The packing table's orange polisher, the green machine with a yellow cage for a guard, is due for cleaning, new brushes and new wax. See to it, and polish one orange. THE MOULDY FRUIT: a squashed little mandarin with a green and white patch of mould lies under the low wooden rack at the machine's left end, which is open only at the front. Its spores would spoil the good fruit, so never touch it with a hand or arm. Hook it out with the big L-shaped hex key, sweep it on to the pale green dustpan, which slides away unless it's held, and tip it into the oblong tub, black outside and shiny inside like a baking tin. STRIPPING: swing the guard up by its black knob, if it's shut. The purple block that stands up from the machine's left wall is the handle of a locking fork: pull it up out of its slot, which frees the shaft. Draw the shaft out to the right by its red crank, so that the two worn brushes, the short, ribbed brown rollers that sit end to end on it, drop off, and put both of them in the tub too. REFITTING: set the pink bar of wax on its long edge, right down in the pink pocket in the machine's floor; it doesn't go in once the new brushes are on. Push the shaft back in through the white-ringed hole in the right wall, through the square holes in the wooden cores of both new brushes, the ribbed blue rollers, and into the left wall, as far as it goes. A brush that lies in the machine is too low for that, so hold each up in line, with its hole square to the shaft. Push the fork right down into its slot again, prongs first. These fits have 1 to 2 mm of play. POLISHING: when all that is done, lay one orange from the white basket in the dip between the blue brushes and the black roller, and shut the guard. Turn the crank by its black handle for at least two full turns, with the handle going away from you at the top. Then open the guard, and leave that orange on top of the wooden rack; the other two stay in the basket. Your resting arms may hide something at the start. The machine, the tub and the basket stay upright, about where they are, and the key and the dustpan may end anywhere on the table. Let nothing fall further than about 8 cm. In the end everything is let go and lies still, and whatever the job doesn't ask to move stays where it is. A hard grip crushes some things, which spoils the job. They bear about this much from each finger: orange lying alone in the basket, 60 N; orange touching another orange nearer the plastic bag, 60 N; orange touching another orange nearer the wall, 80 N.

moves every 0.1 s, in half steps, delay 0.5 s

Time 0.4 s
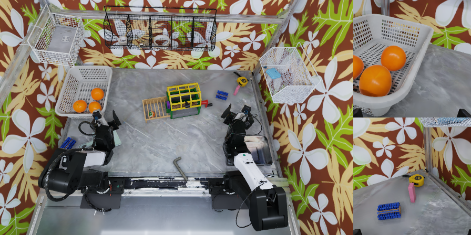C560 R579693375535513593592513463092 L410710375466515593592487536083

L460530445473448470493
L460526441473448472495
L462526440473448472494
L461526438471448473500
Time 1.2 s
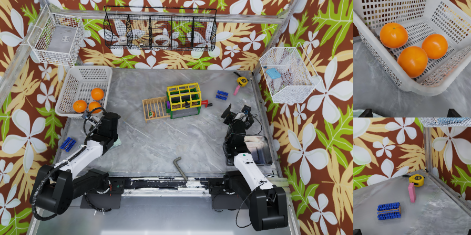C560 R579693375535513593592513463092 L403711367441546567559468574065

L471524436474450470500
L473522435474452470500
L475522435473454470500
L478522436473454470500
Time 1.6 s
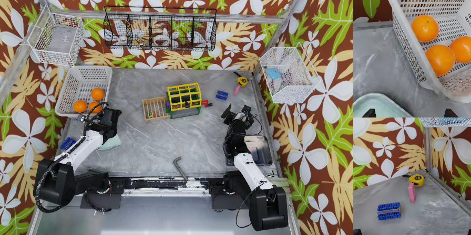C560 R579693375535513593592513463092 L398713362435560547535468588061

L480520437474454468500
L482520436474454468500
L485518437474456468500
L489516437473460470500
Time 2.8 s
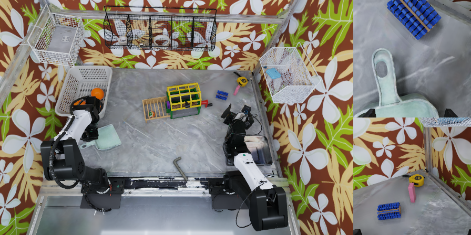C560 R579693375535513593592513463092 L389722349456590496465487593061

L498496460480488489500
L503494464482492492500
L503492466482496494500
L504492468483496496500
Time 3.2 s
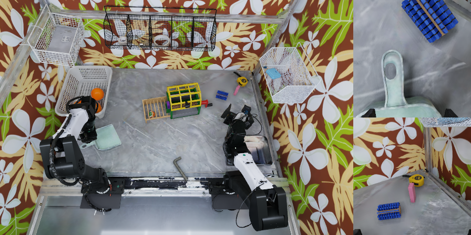C560 R579693375535513593592513463092 L388723347463592491457491590061

L502492469484496498500
L502492469484496498500
L502492469484498498500
L502492469484498498500
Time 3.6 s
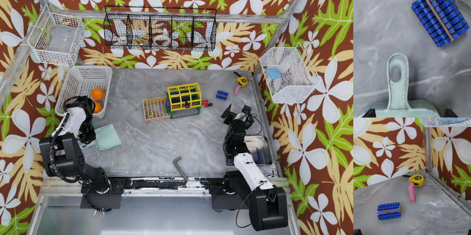C560 R579693375535513593592513463092 L388724346467593488453494588061

L502492469484498498500
L502492469484498498500
L502492469484498498500
L502492469484498498500
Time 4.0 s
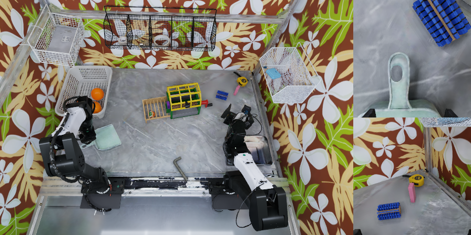C560 R579693375535513593592513463092 L388724346467594488452494588061

L501492471486498497500
L501494476487498499500
L500496480490498498500
L502498484491500499500
L501498487493500499500
L501498487494500500500
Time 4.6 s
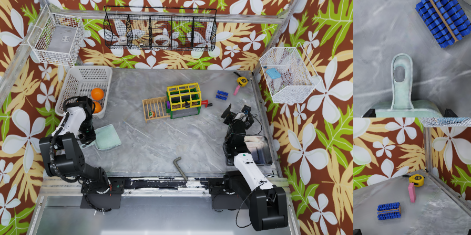C560 R579693375535513593592513463092 L388723344467593485452497588061

L502498488
L502498488
L502498488
L502498488494500500500
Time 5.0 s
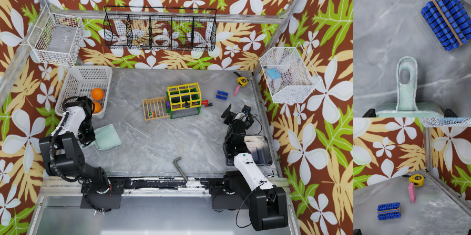C560 R579693375535513593592513463092 L388723344468593483451499587061

L502498488494500500500
L500498489
L501498491
L501496491
L501498493
L496510491496500500495
L492524492497500499495
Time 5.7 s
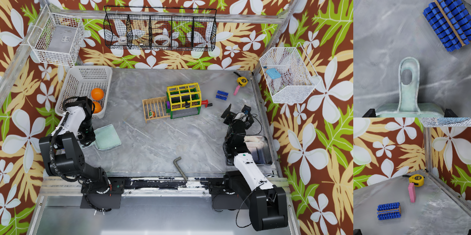C560 R579693375535513593592513463092 L388723343468593482451500587061

L487542490497498499500
L487554490
L488554492
L493538499
L494530502
L498528501
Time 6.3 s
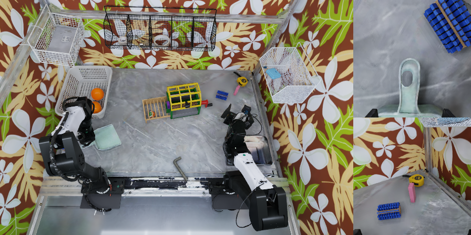C560 R579693375535513593592513463092 L387725342468593482449500586057

L498530496
L500532494
L500528494
L500528494
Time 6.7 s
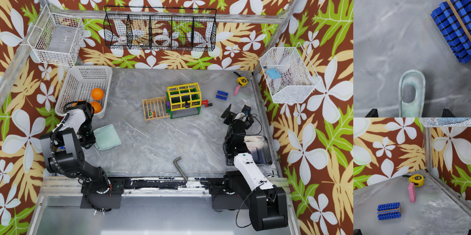C560 R579693375535513593592513463092 L386731342469593481448500586057

L500526494
L499522492
L499516492
L499512492
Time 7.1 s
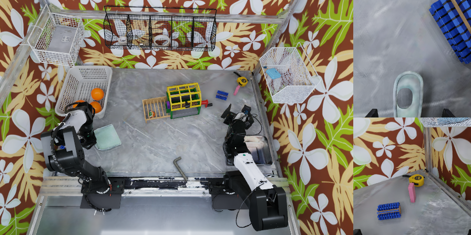C560 R579693375535513593592513463092 L386734342469593481448500586057

L501510491
L502510488
L502510488
L502510488
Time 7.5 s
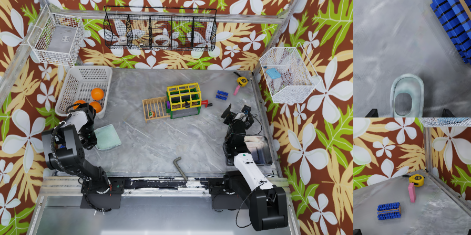C560 R579693375535513593592513463092 L385736342469593482448500586057

L502510488
L502510488
L502510488
L500508489
L500504494
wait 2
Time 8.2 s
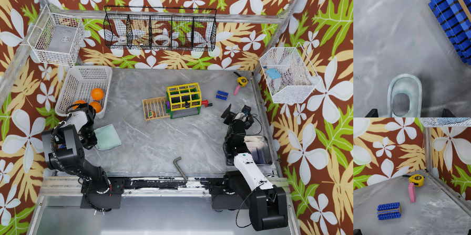C560 R579693375535513593592513463092 L385737343469593482449499586057

hold
L499500498498500501460
L499500498498498501460
L499500498498498501462
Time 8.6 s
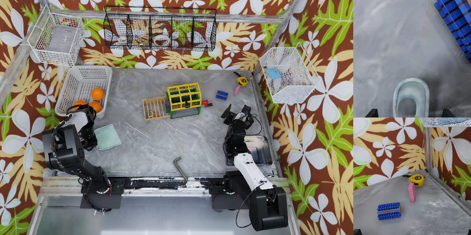C560 R579693375535513593592513463092 L386738341469593481450501586057

L500500500498498501475
L499500498498498501475
L499500498498498501475
L500490500498506501490
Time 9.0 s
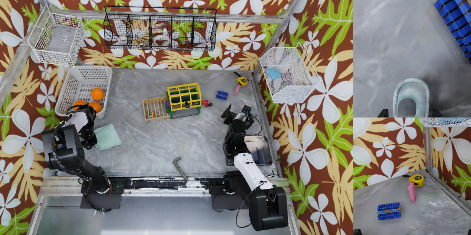C560 R579693375535513593592513463092 L386738341469593481450501586026

L500480500499514503490
L506462500499530503490
L513446501501544502490
L537446500501554502490
L559456497497560503490
L578474494493560503490
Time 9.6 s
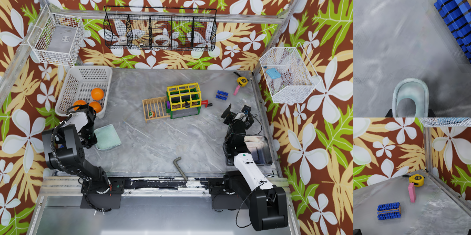C560 R579693375535513593592513463092 L386738341469593481451501587026

L583482492493556503490
L560486493496538502490
L560486494499536503490
L566486497499538503490
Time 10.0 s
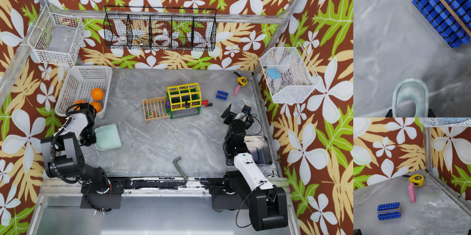C560 R579693375535513593592513463092 L390731343465593492472498596026

L557488496499532503490
L561486496501534502490
L566486497501538502490
L555486497503532501490
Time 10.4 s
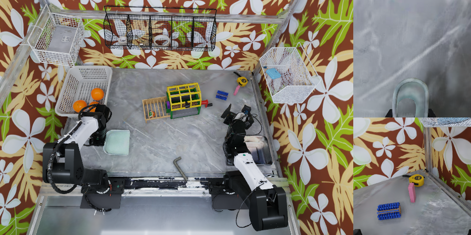C560 R579693375535513593592513463092 L402730343464593498497501600026

L558488500503534501490
L564488502503538501490
L582488505503548501490
L586486510503552501490
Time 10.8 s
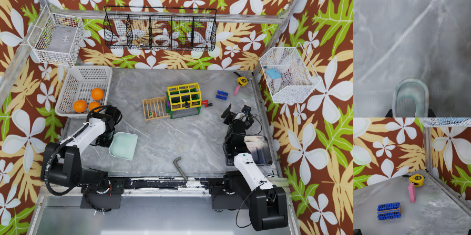C560 R579693375535513593592513463092 L413730343464593505519502598026

L585486517504552500490
L586484525506554500490
L589484528508554499490
L592484529507556497490
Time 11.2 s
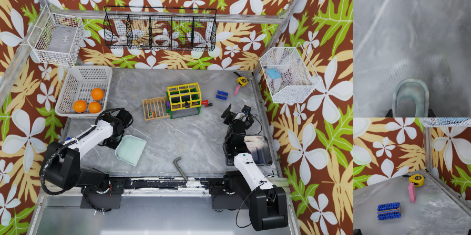C560 R579693375535513593592513463092 L424730343466593512540502592026

L593484531507556497490
L595484530509556496490
L597484531508558494490
L601484530508558494490
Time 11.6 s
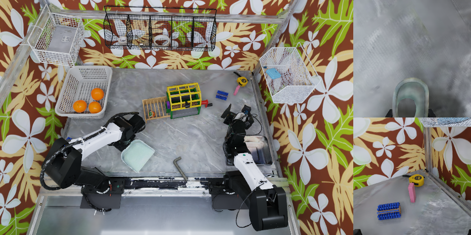C560 R579693375535513593592513463092 L436730343470593520564504577026

L602482531507558495490
L606482532506560493490
L608482531506560493490
L610484530505560491490
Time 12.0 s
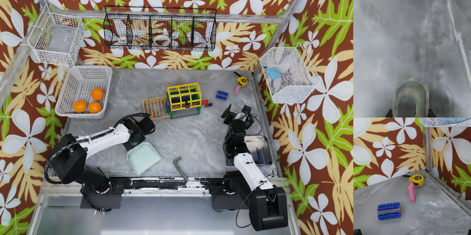C560 R579693375535513593592513463092 L448730345477593527583504556026

L614484529505562491490
L614482530505562491490
L616482530504564490490
L618480529504564490490
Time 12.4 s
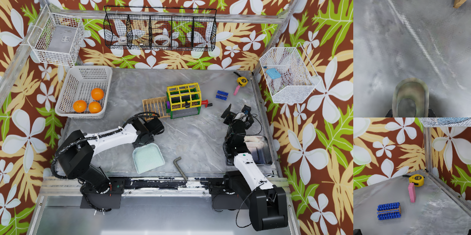C560 R579693375535513593592513463092 L461730348485593533595505530026

L617480527504564490490
L619480526504564490490
L618480524504564490490
L617478525504564490490
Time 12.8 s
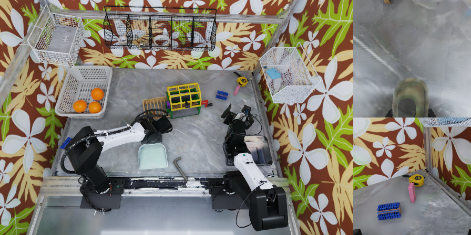C560 R579693375535513593592513463092 L474730352495594535600505502026

L616478523504566490490
L613478522504566490490
L612478520504566490490
L610478519504566490490
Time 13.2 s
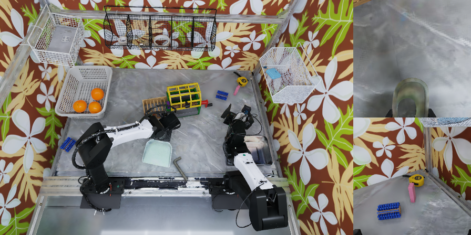C560 R579693375535513593592513463092 L488731356506594533596504473026

L607478518504566490490
L599478515502564490490
L575480508502550490490
L565480505501544493490
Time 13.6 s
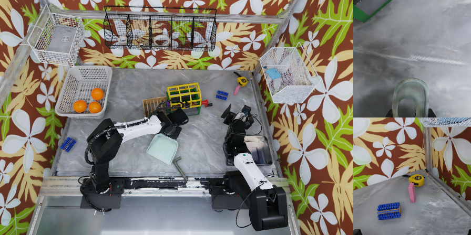C560 R579693375535513593592513463092 L501731360516594529584503447026

L559482501501540493490
L563480506502536490490
L552482505502528490490
L546482502501524491490
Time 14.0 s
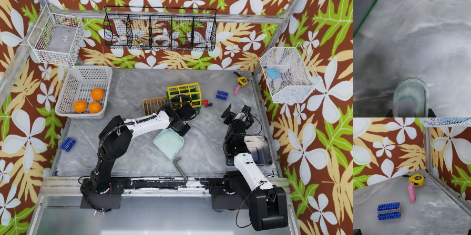C560 R579693375535513593592513463092 L514730364525594524566502425026

L544480501501522491490
L545480503501522491490
L543480504501520491490
L538482502501516491490
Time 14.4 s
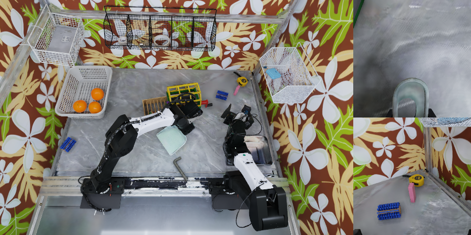C560 R579693375535513593592513463092 L519730365528594520554502416026

L536482503501516491490
L536482503501516491490
L534482503502512490490
L529482503502508488490
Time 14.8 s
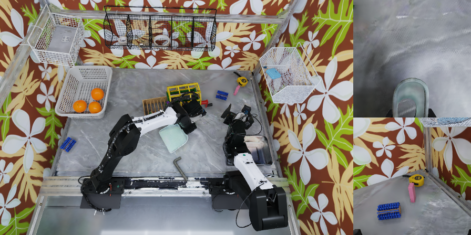C560 R579693375535513593592513463092 L522730365529594517546502411026

L524482501501506491490
L524482501500504489490
L524482501500504489490
L525482503502502488490
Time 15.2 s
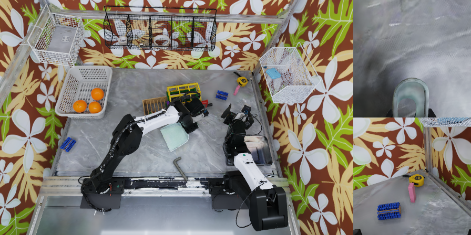C560 R579693375535513593592513463092 L524730366530594515540502409026

L525482503502502488490
L525482503502502488490
L523482503502502490490
L522482502502502490490
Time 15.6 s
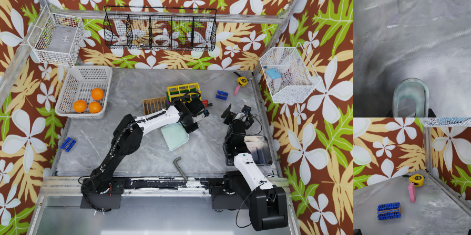C560 R579693375535513593592513463092 L524730366530594514539501408026

L523482503502502490490
L525482503502502488490
L525482503502502488490
L525482503502502488490
L523482503502502490490
L522482502502502490490
L522482502501502491490
L522482502501502491490
L520484502502502490490
L520486502501502491490
L518488501501502493490
L518488501501502493490
L518488501501502493490
L518488501501502493490
